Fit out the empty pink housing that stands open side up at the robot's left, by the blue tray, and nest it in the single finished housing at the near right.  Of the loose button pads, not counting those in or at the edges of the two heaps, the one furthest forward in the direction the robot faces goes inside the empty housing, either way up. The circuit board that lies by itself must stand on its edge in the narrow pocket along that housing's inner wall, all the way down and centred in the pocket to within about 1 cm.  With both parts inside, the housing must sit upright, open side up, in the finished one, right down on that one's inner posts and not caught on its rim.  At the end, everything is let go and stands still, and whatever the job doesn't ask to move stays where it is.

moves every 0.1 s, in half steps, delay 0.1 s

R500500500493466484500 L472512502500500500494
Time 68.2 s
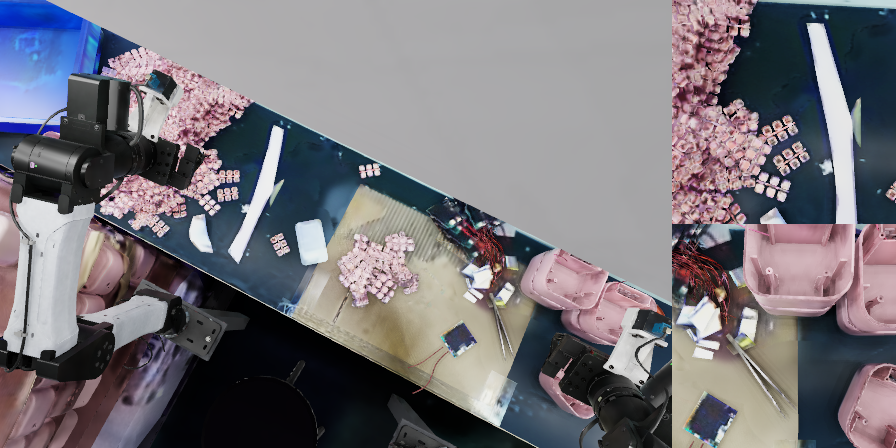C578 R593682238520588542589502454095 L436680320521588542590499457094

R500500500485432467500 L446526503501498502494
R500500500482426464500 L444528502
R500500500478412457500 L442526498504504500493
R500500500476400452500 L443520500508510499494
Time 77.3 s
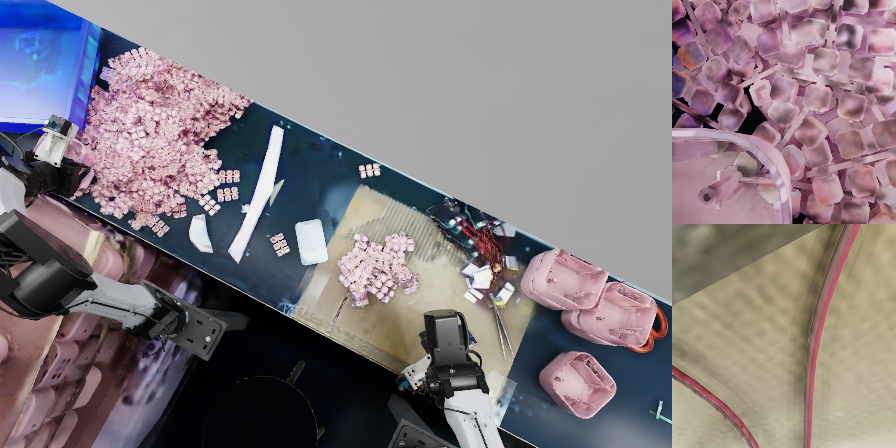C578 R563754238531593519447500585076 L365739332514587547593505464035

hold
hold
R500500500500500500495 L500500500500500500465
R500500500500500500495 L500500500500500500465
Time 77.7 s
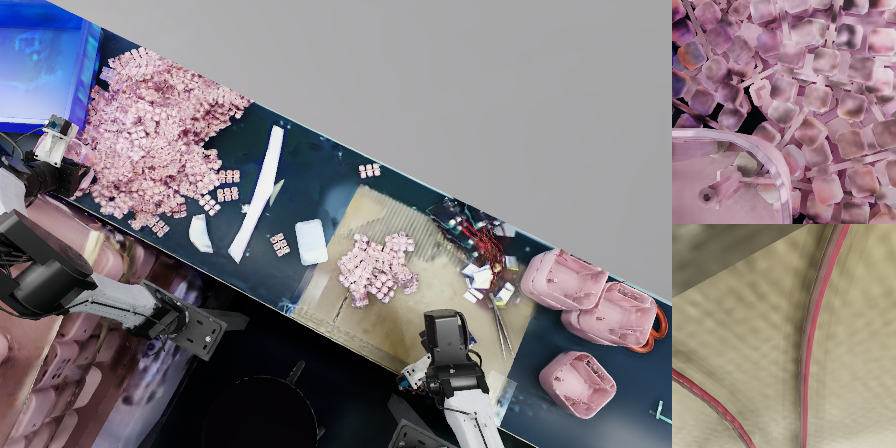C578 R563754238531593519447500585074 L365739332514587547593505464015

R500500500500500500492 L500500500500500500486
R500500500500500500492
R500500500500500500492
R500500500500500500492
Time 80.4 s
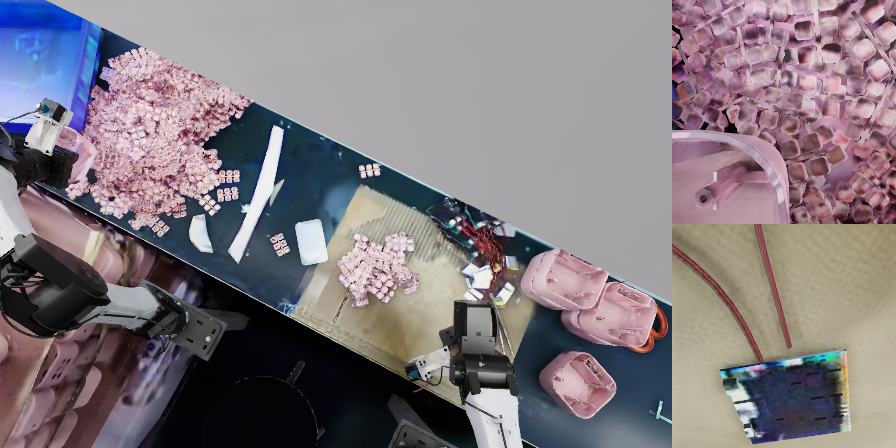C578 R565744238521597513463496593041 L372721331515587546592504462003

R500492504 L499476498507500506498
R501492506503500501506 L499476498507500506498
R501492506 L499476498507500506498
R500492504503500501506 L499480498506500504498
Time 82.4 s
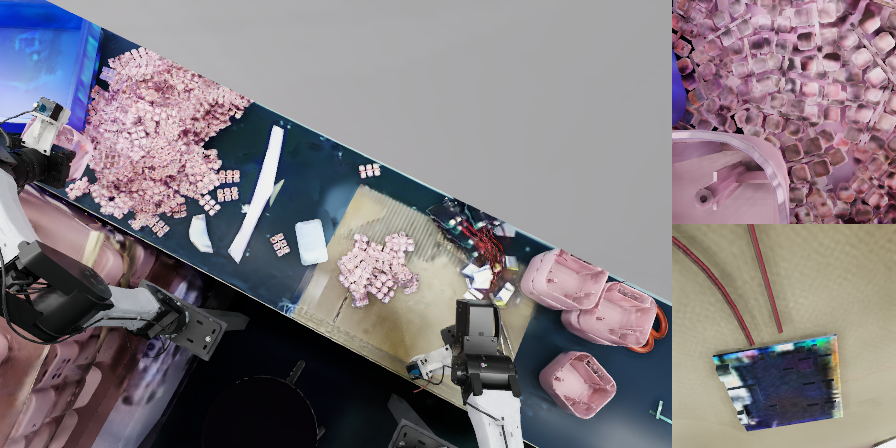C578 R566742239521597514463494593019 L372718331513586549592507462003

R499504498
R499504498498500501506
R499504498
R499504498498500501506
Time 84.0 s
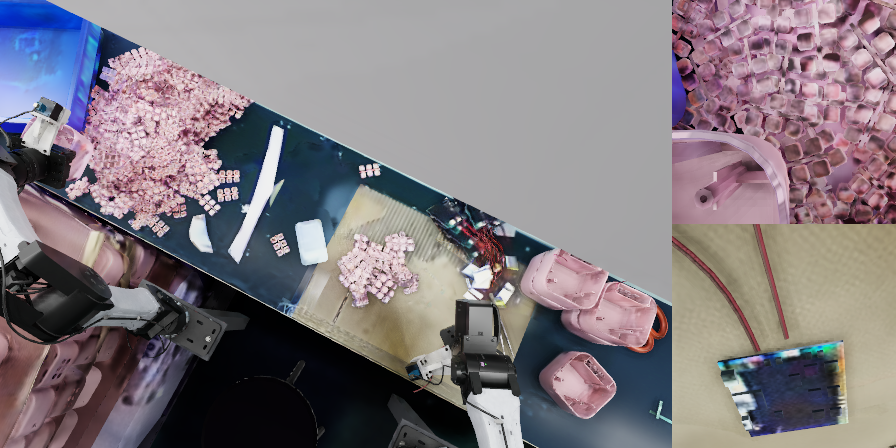C578 R566743239521597513463495593002 L372718331513586549592507462003

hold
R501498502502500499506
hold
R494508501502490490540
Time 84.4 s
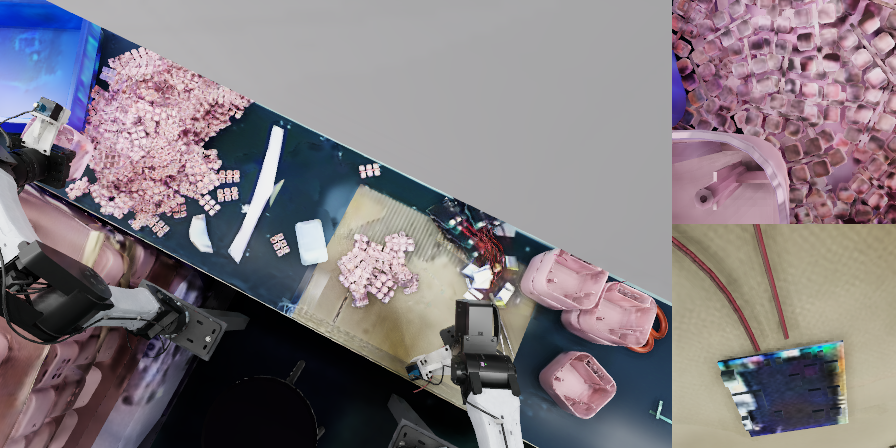C578 R566743239521597513463495593000 L372718331513586549592507462003

R491520500504478480540
R488530499504472476540
R494528501506474475533
R501516511510480478524
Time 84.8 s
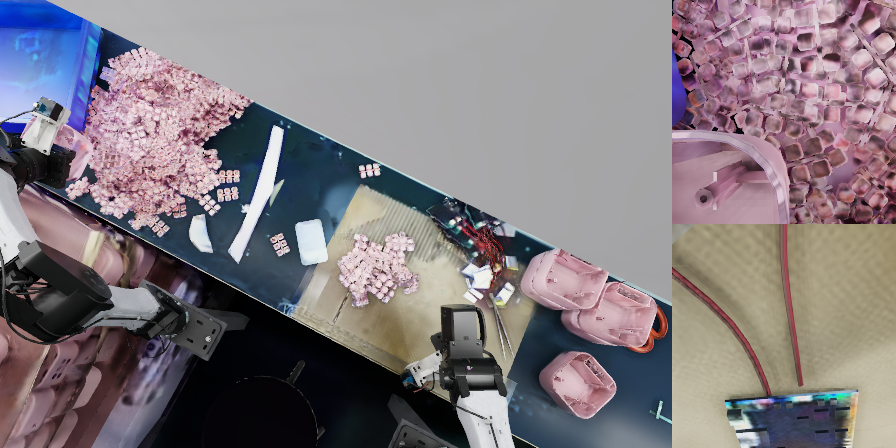C578 R563748237525596514453499588064 L372718331513586549592507462003

R505512515510488484508
R507510515510494489500
R508512512507496490500
R506514508503496492500
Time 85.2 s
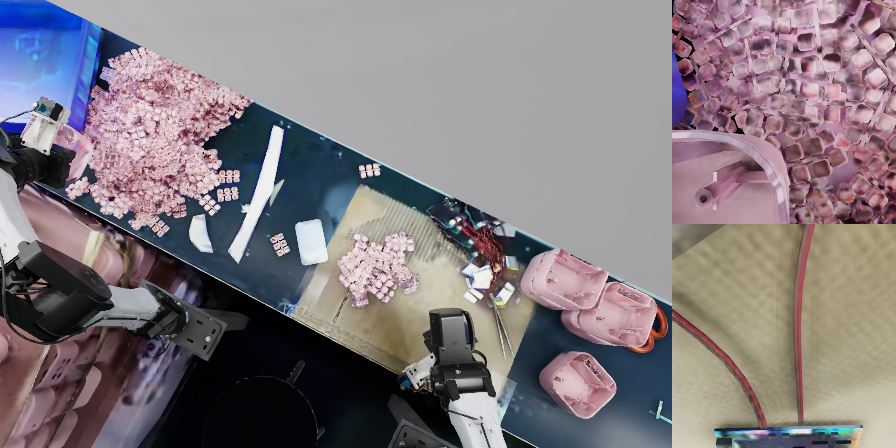C578 R563751238529594519450498586071 L372718331513586549592507462003

R504516505502496495500
R503518503500496496500
R503514501
R503508503
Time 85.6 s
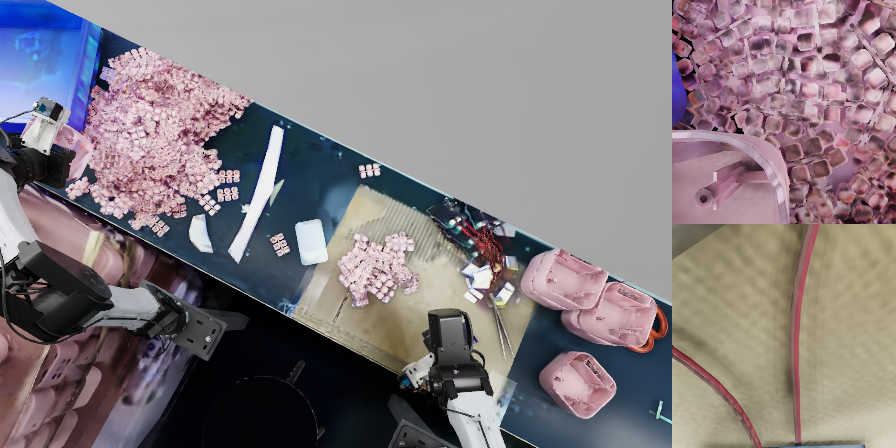C578 R563753238530594519449498586071 L372718331513586549592507462003

R503504503
R503504501
R504504498
R504504498
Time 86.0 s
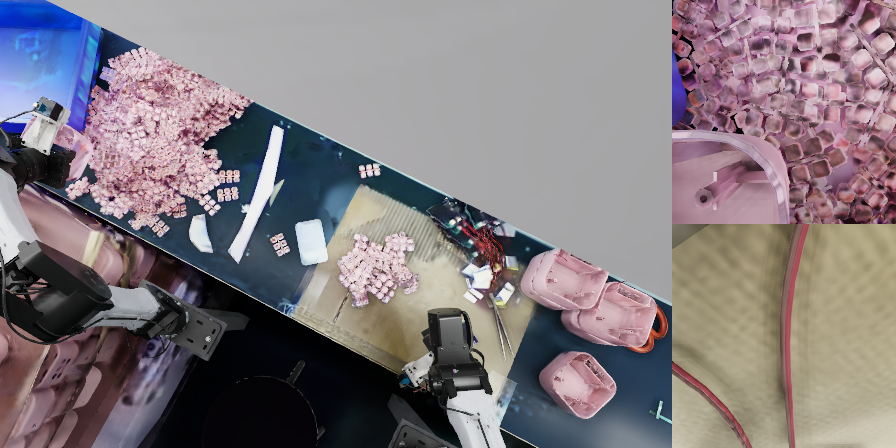C578 R563753239530593520449498586071 L372718331513586549592507462003

R504502498
hold
hold
hold
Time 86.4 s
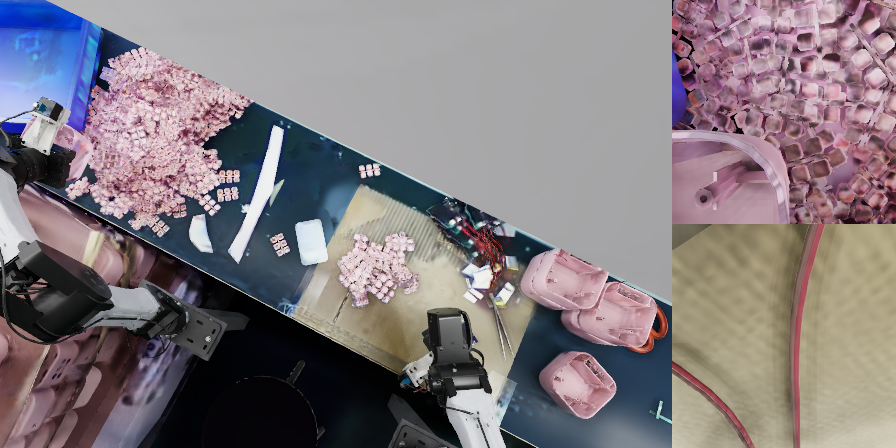C578 R563753239531593520448499586071 L372718331513586549592507462003

hold
R498506496499500498500
R499510492498500496500
R499508494
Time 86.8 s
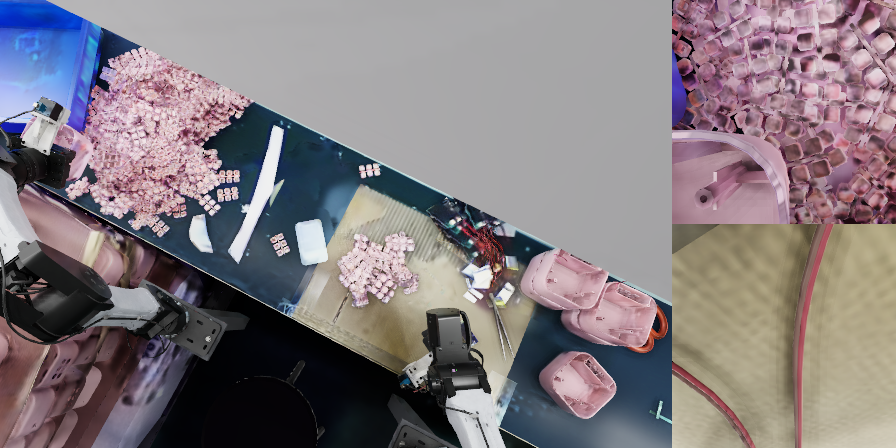C578 R563754238532593520447500585071 L372718331513586549592507462003

R501504497
R500504496
R500504496
R500504496
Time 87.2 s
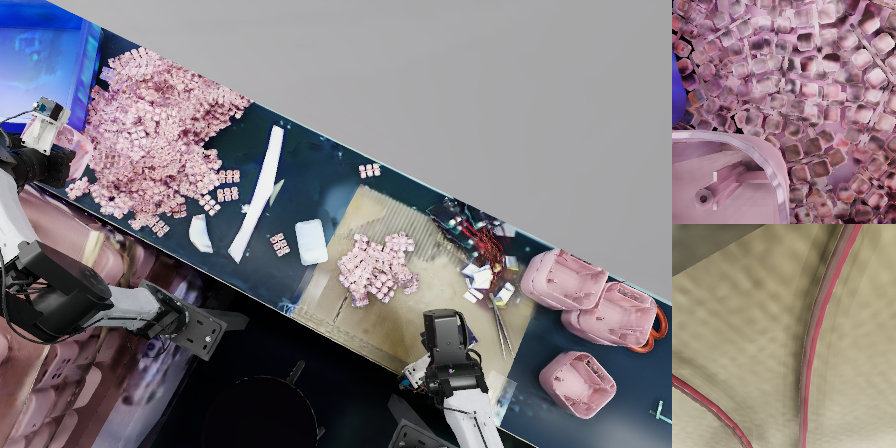C578 R563754239533592520447500585071 L372718331513586549592507462003

R500504496
R500504496
R500504496
R500504496
R498504496498502501495
R498504496498502501495
R498504495498502501494
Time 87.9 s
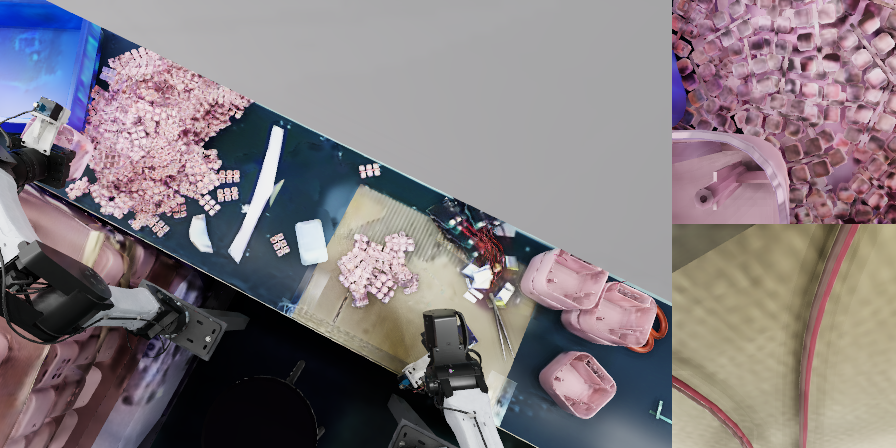C578 R564754239534592520448500585067 L372718331513586549592507462003

R498504495499500503494
R498504495499500503494
R498504495497500503494
R498504495496500502494
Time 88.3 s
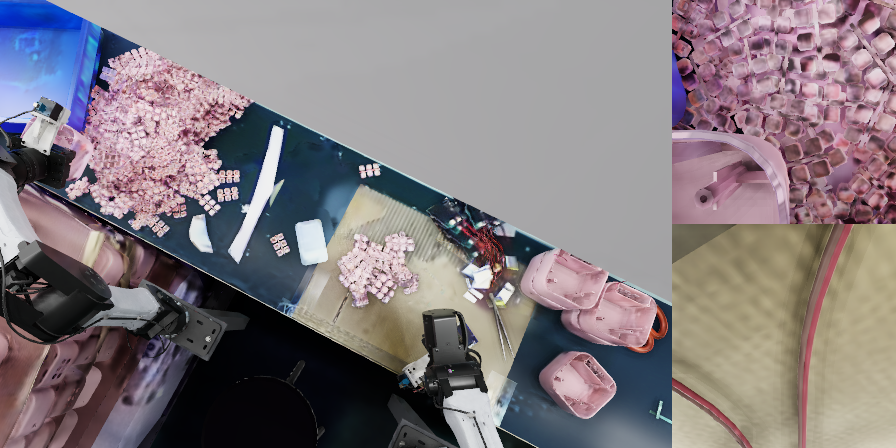C578 R564754239534592521448500585059 L372718331513586549592507462003

R498504495497500503494
R498504495496500502494
R498504495496500502494
R498504495496500502494
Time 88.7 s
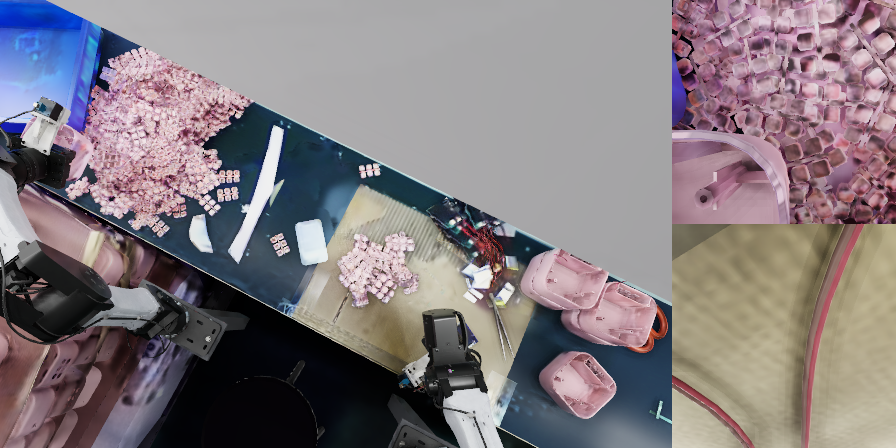C578 R564754239534592521448500585054 L372718331513586549592507462003

R498504495496500502495
R498504495496500502495
R498504495496500502507
R498502495
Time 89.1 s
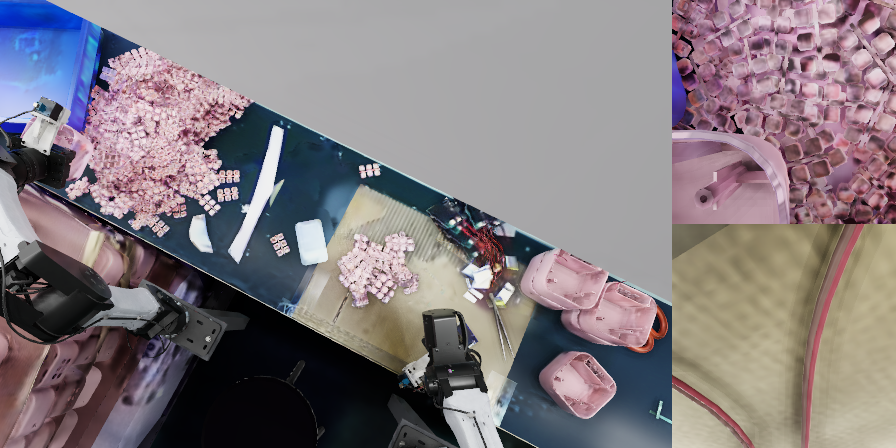C578 R564754239534592521448500585053 L372718331513586549592507462003

R498504495
R498504495
R498502495
R498504495
R498504495
R498504495
R498500495 L528500494500502500498
R498496495 L557498485
R498492495 L583498475500504500498
R498492495 L569494477
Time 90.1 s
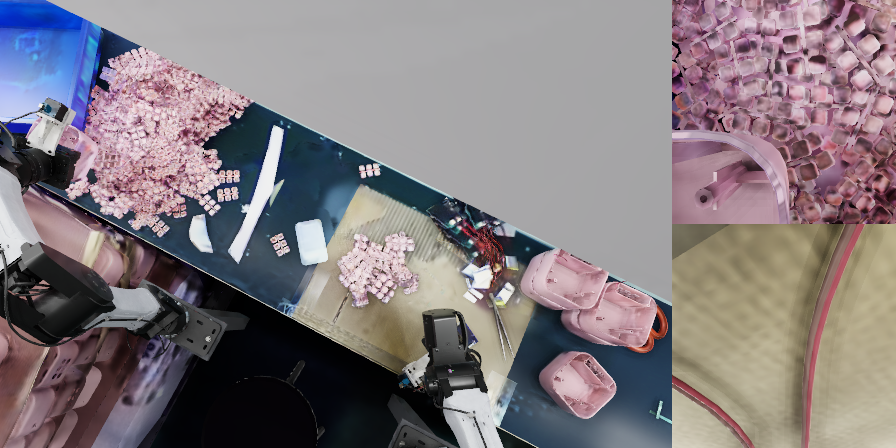C578 R564754239534592521448500585053 L379719330516587548591506459003

R498480495 L561492479501500502498
R498466495497500503500 L562498476
R498456495 L578506469496498502498
R499456503502502504500 L562502476
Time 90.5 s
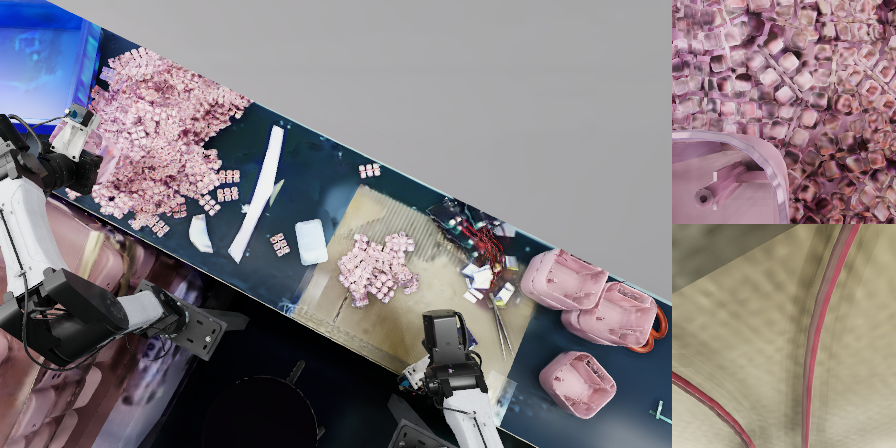C578 R563753236533593517448503585053 L391718327518586547589506456003

R502452514504510509500 L555498477
R505450520505518515500 L559502475496494502498
R507446521505524520500 L574508469496494502498
R505456520507518516500 L555504477
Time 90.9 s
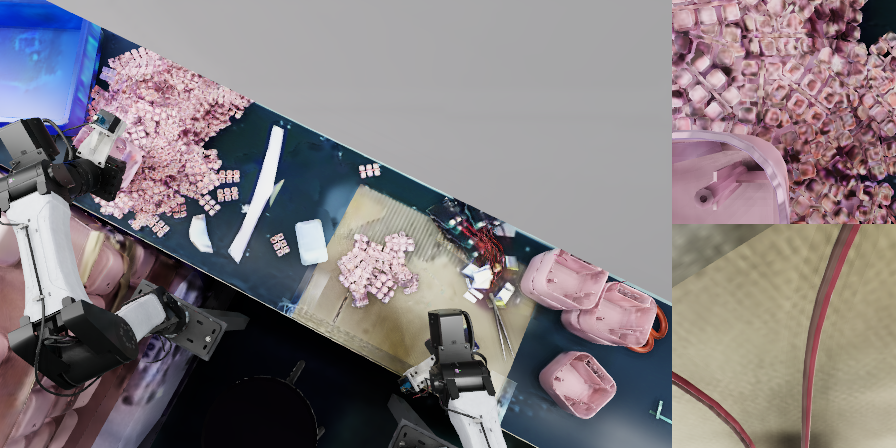C578 R564748237529595514453501588053 L403716325519586547588506453003

R502462514504518518500 L551504472498492501498
R501466511502520519500 L553506471496492502498
R506460517504526523500 L570510466496494502498
R504468518506520517500 L551508472496494502498
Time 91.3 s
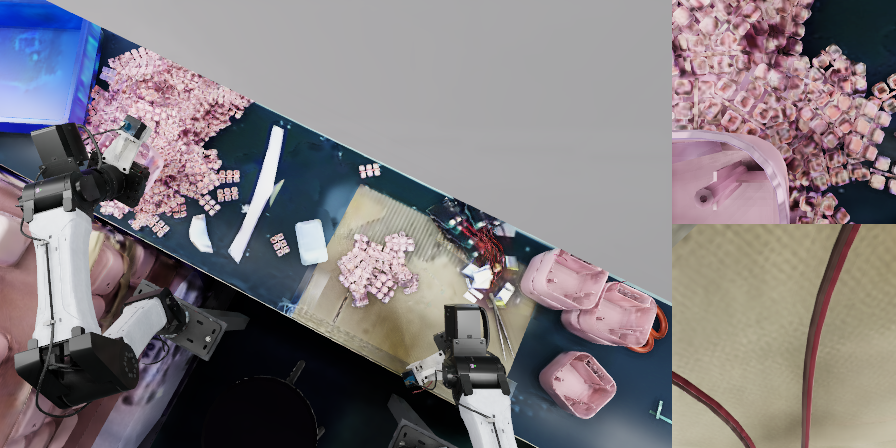C578 R565745237522597510463498593053 L414716321521586546586506450003

R502470514504520518500 L546508470497490503498
R500470513503520521500 L547510468497488503498
R504464518504524523500 L563512460497490503498
R502468519506520517500 L543508469499490503498
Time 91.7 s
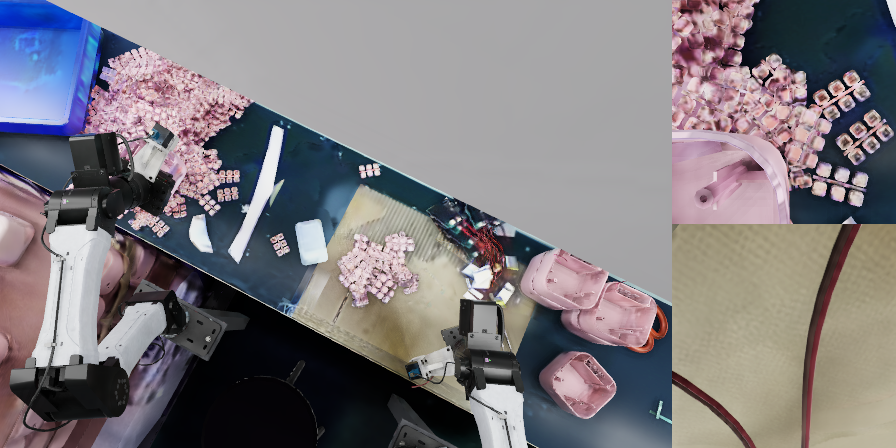C578 R565743237513599507473497596053 L426715317522586545585506447003

R501468517504520518500 L537508470499486503498
R500468515503522521500 L541512468497486503498
R506464517502526523500 L556514459498488505498
R503468516504518518500 L537512470499488503498
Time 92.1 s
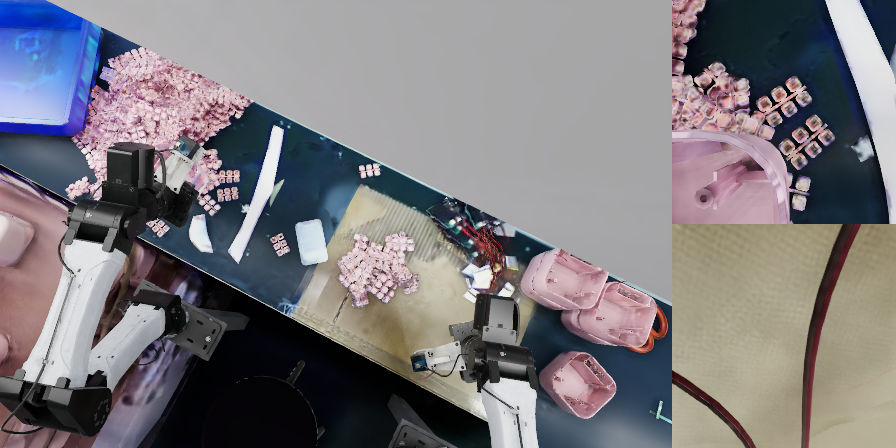C578 R566741238505600505484496599053 L437715311524587544583505444003

R500468513505518520500 L531512471500484504498
R500466513505520522500 L531512471502482505498
R503462516504526524500 L551512462502486505498
R504466518506520519500 L531510472502484504498
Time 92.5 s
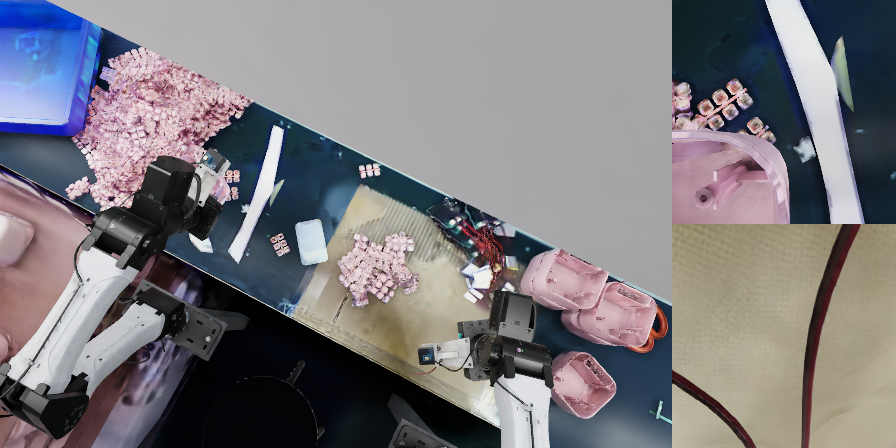C578 R567739238496600504495496600053 L448716305525587542581504442003

R500468515506520519500 L524510476504480505498
R500468513505520522500 L528510474504480505498
R503464516507524525500 L546510466505486506498
R502466519507518521500 L528508480504484505498
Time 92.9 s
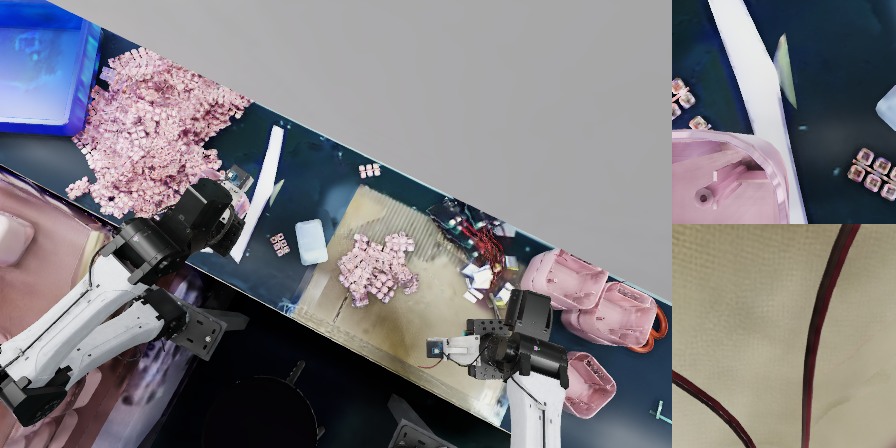C578 R567737238487599505506496600053 L457717297525588540580504441003

R501466517509520520500 L527502483508480503498
R499466516510520522500 L534494482510480502498
R504462518511524524500 L552492470512486501498
R502466519509518520500 L535492486511486499498
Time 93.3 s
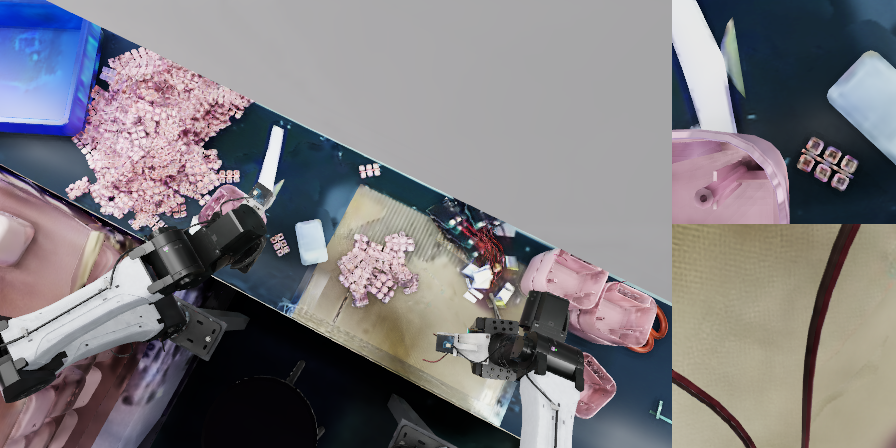C578 R568735239478597508517496599053 L466718290524589538580504440003

R502466519512520521500 L532492488513482499498
R502464519513520523500 L537490485513482499498
R504462518513524525500 L556490472513486500498
R502464519513518518500 L539492484513488499498
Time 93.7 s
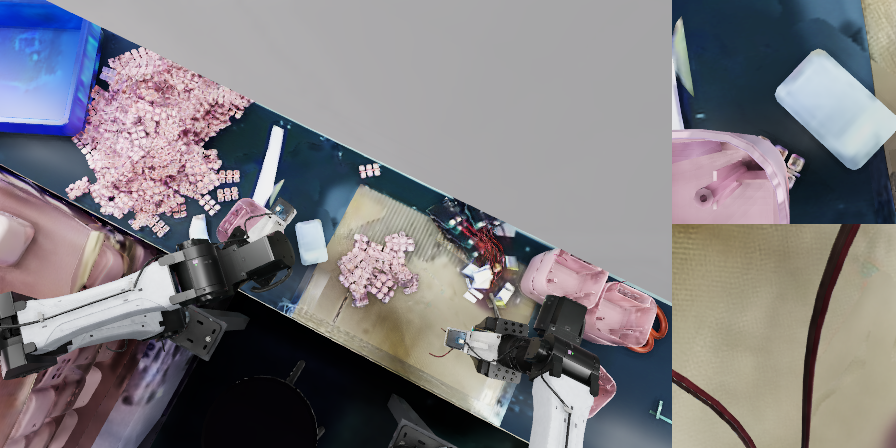C578 R569733239470595513527496596053 L475719284524589538580505440003

R500464520514518520500 L534494487513486499498
R501464522514520522500 L539492484513486499498
R505460522518524525500 L556490474513488500498
R505464520515520519500 L541492484513490499498
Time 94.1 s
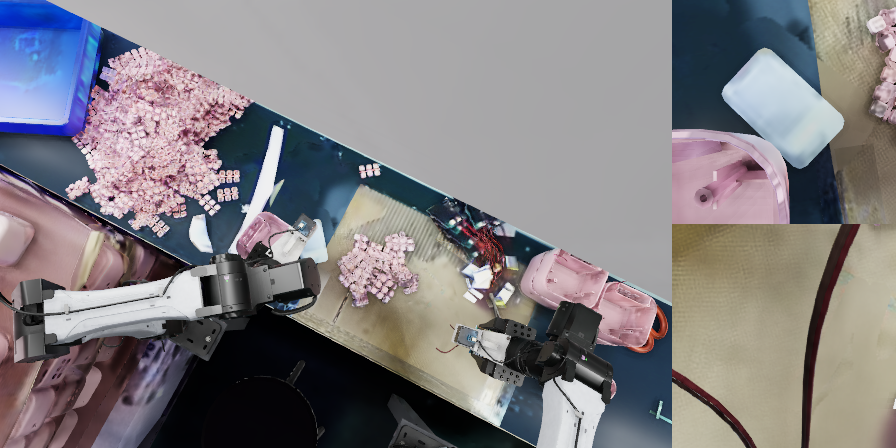C578 R569731240463591519537496593053 L484719277524589538579505439003

R503464521518518520500 L535494486513488499498
R503462521519520522500 L537492485514488498498
R505462520520524524500 L557492476515490500498
R501466517517518519500 L541494484513492500498
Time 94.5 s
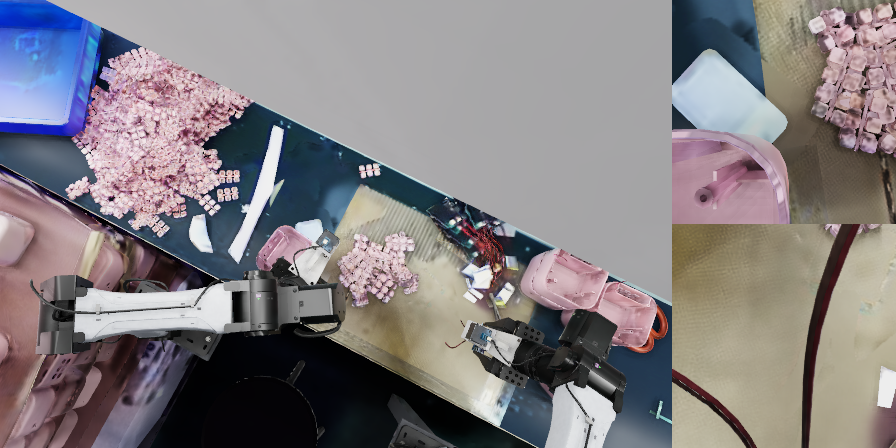C578 R570729241457586528547495588053 L493720270524589538579504439003

R499468516518518520500 L537494485513492500498
R499466516521520521500 L539494484515492500498
R504464518523524522500 L554494473515494500498
R504464518523518516500 L538496483515494500498
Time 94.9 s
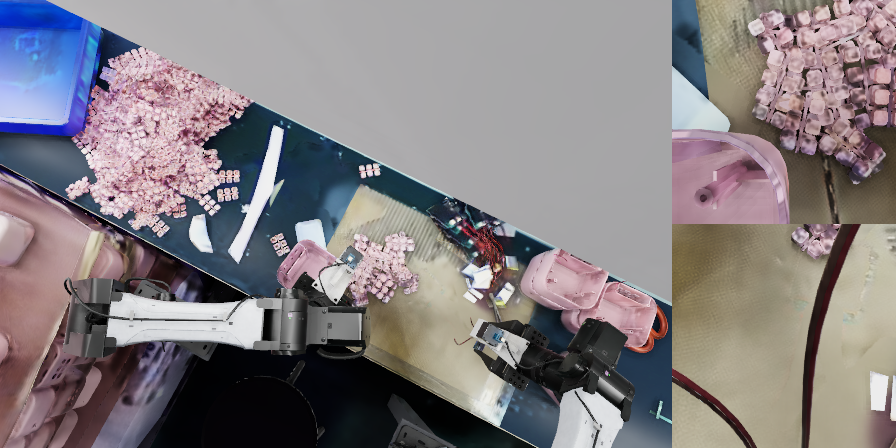C578 R570728241451580535555498583053 L502720264525589537579504439003

R505462522525518515500 L535496486513492500498
R505460522526520514500 L540494486515492500498
R509460520528524518500 L556494474516494501498
R507460521526518513500 L538498483516494501498
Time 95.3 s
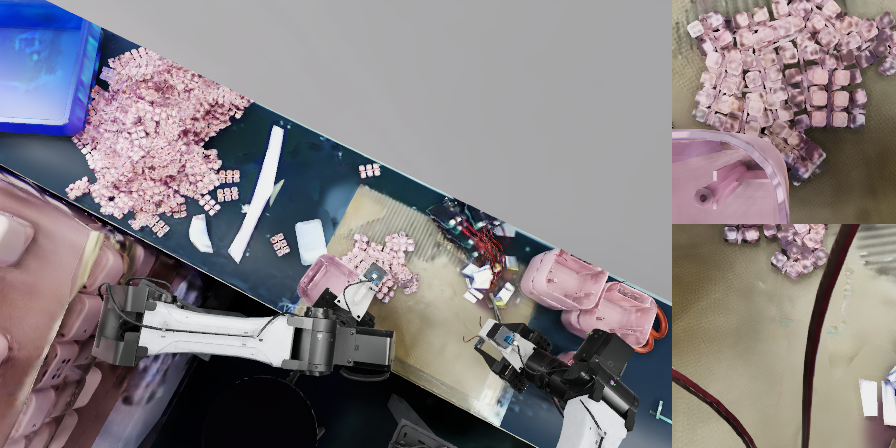C578 R570727242448573544563498577053 L512720257526589537579502438003

R508458523527518512500 L535498484514494502498
R508458523528520514500 L534498487515494504498
R511458519530524517500 L551496477517496503498
R511460519526518513500 L537500485517496503498
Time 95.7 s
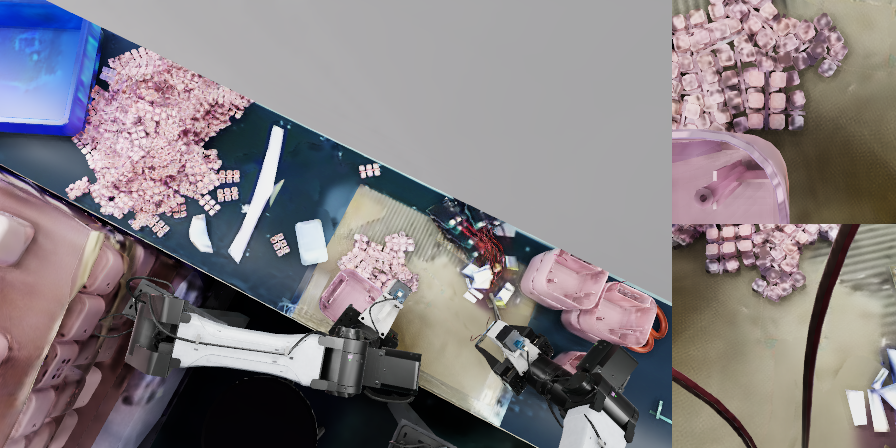C578 R571726242448566554571499571053 L522720250527589537578502438003

R512458521526518514500 L530508484515496504498
R513456523528520514500 L531512486516494506498
R514456520530524517500 L549512478517494503498
R513456518527518512500 L534512487517496503498
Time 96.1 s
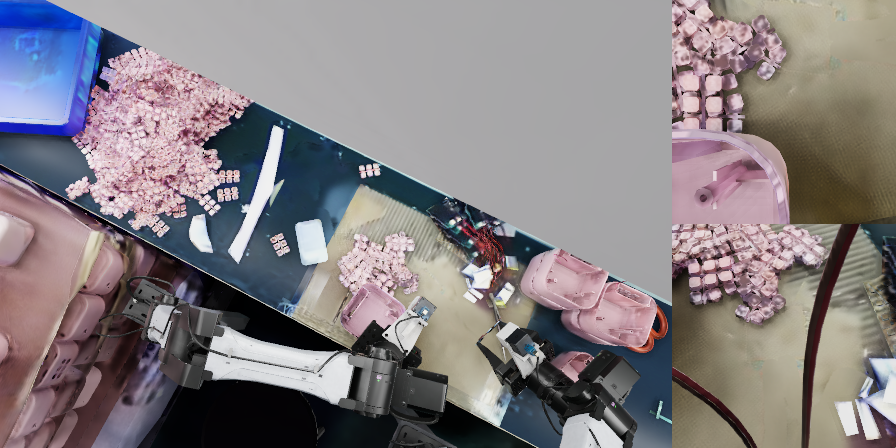C578 R571724243448558563578501563053 L531722244528589536578501437003

R514454520527518512500 L525524488518496505498
R514454522528520514500 L523530492516494506498
R515454518528522514500 L536534488517494503498
R515454518526518510500 L527534492517494503498
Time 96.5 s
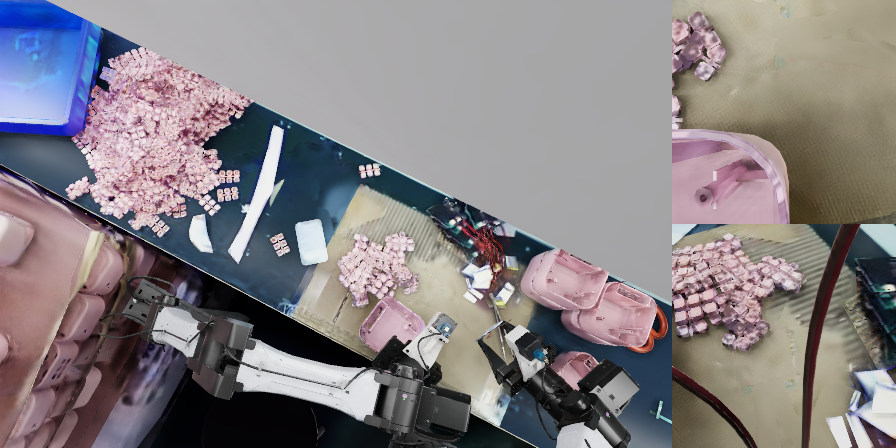C578 R571723244450550571583504555053 L539727238528589536577501437003

R515456518524512504500 L513536499518494505498
R514462516520506500500 L503528507518494505498
R513466514517504499500 L505524511517494503498
R511468510514502498500 L503522512517494503498
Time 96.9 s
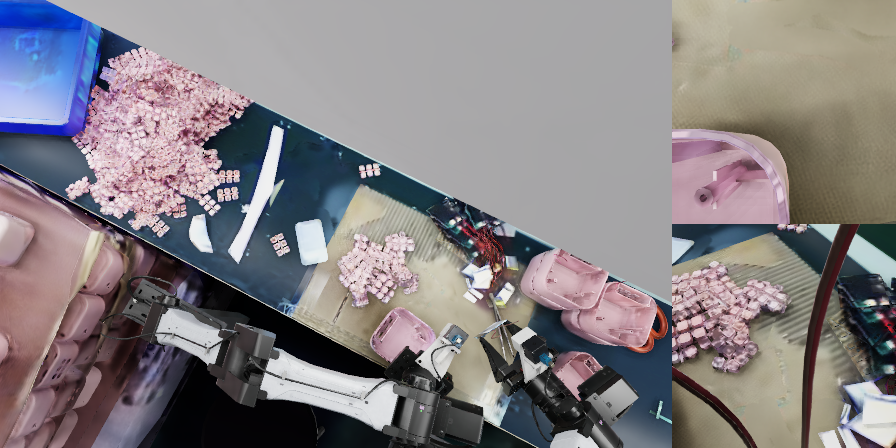C578 R572721245452545575585505552053 L543733235527589536577502437003

R509468509514502496500 L501520513516496501498
R508472507512502497500 L496518515516496501498
R505478506509500496500 L492518517516496501498
R505486506505500498500 L490522518516496501498
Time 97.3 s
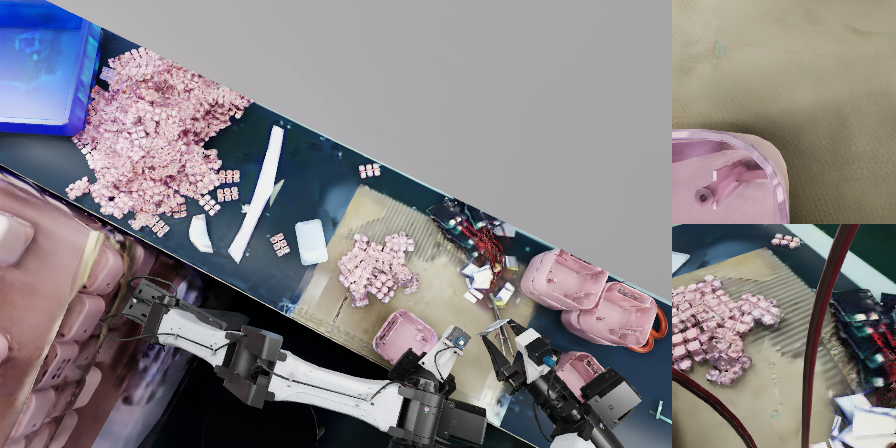C578 R573718246453541578586502551053 L544735234526589536577503437003

R504492505 L489528518517496503498
R503496503 L490522518516496501498
L493512519516496501498
L493508519516496501498
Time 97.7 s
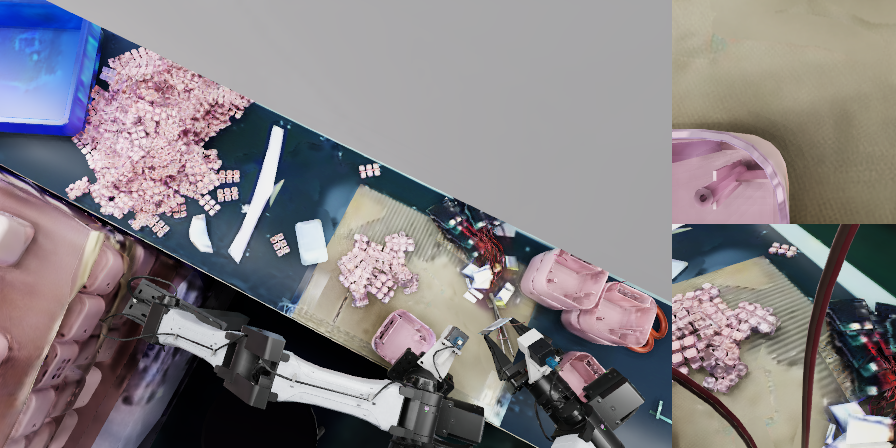C578 R573717246453541578586501551053 L544738234525590537577504437003

L490506518516496501498
L493506519515496500498
L493506519515496500498
L492506517515496500498
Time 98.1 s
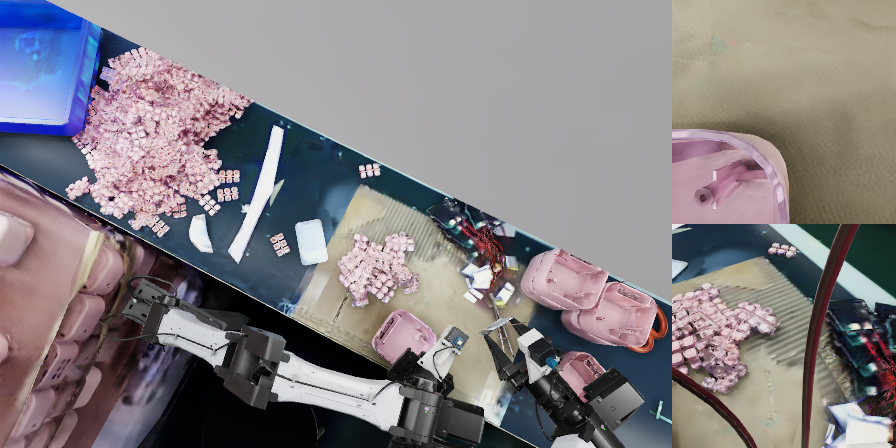C578 R573717246453541578586501551053 L544738234526589538578504437003

L493504519512496501498
L494502516508496503498
L493504514505498502498
L493502514505498502498
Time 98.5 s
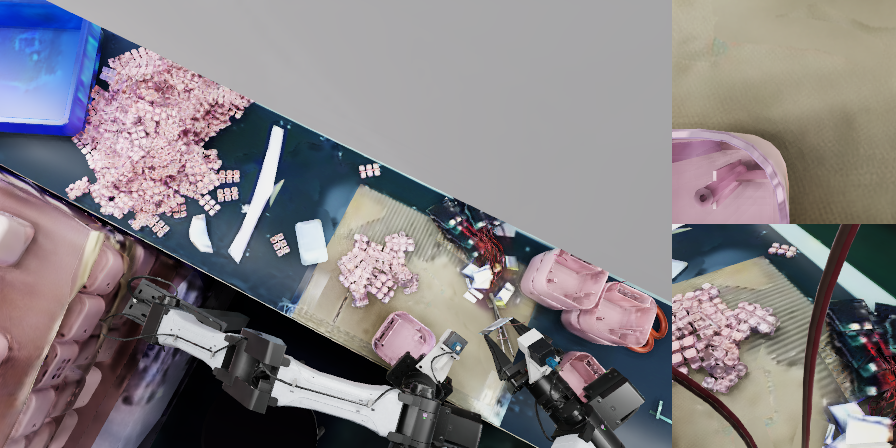C578 R573717246453541578586501551053 L544738234527587541578505438003

L495504513506498504498
L495504513504500505498
L495504513
L495504513504500505528
L495504513504500505528
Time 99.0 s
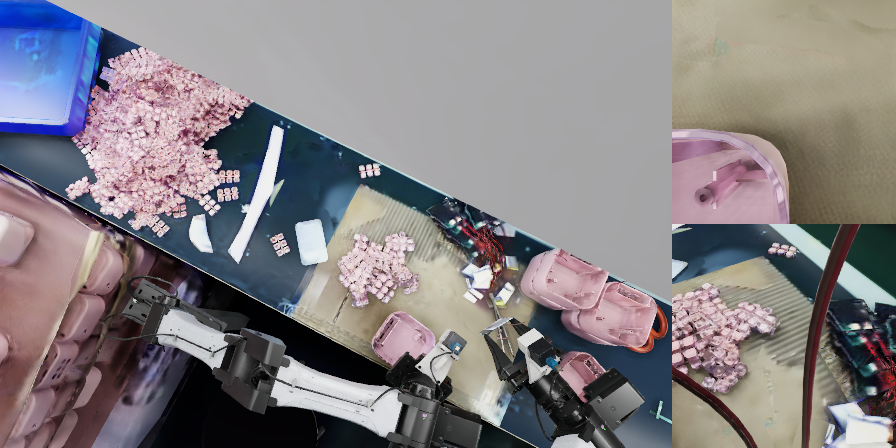C578 R573717246453541578586501551053 L543738234527587542578506438010

L496504506502500504520
L499506492
L501506482494504501500
L501504482494504501500
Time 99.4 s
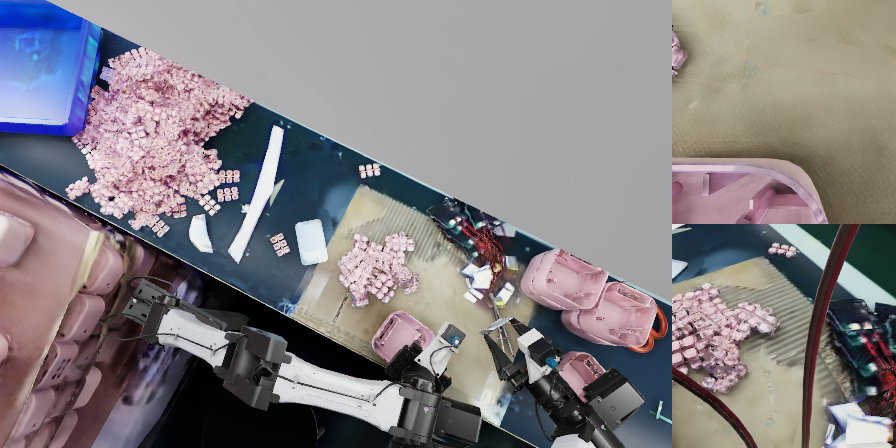C578 R573717246453541578586501551053 L543738238525585546579509440030

L501504484494502501500
L497458488493502499500
L491414489495504498500
L484412518496510495500
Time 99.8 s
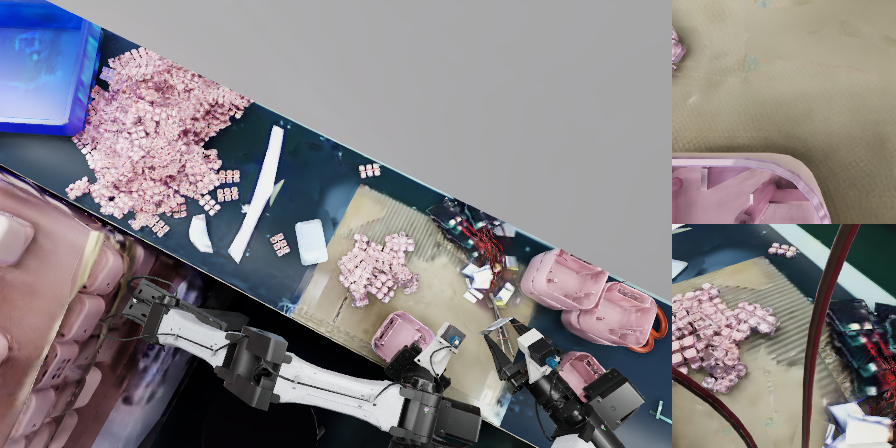C578 R573717246453541578586501551053 L542736237524586544579509439030

L474432549499516492500
L463460574499520494500
L478458587496520486500
L503450584494522477500
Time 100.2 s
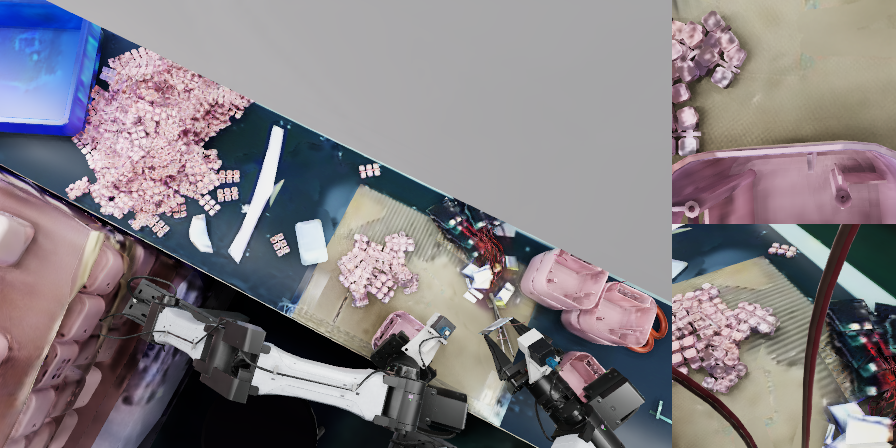C578 R573717246453541578586501551053 L533733247521587544573516433030

L511450576494524472500
L518452545495522474500
L518454545496524473500
L515456552496524473500
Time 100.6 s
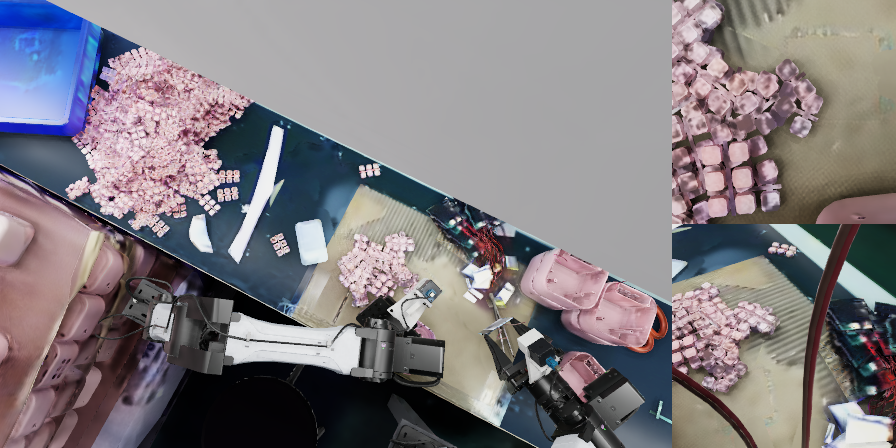C578 R573717246453541578586501551053 L530732259529587540568511427030

L501460570497526475500
L508458556496518477500
L514456555497520475500
L513456553497524475500
